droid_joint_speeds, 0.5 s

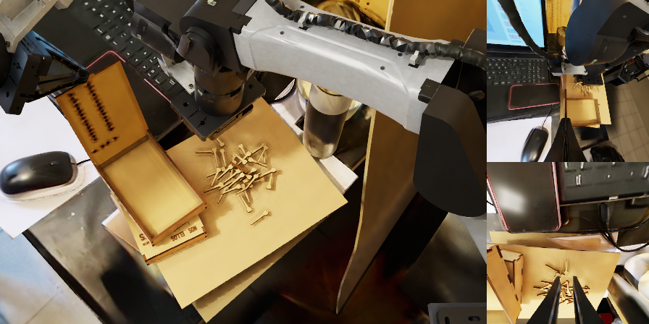R joints 56 129 117 -72 1 15, 261 -17 89, 8 7 -99, 66 -75 0, 19. L joints -39 75 68 -40 19 -1, 246 130 234, 29 -66 -70, -76 -60 25, 3. Camera -106 -52 748, 43 0 -90, 0 -100 0

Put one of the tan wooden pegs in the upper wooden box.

[0.00, 0.01, -0.06, 0.07, 0.00, 0.00, 0.80, 0.00, 0.00, 0.00, 0.00, -0.01, 0.00, 1.00]
